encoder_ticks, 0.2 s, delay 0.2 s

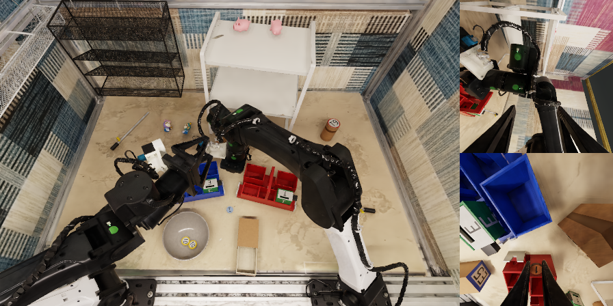R joints 40 130 114 -69 -2 -35, 348 -3 73, 2 7 -100, 97 -26 0, 19. L joints -49 57 35 19 -14 -95, 273 60 302, 82 -57 -6, 10 3 99, 60. Camera -2 0 744, 52 1 -86, 0 -100 -1
2508,3530,3341,1261,2023,1652,19,1489,2693,2449,2261,1883,972,60

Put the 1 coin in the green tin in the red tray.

2507,3525,3341,1261,2022,1651,14,1489,2693,2449,2261,1883,972,59
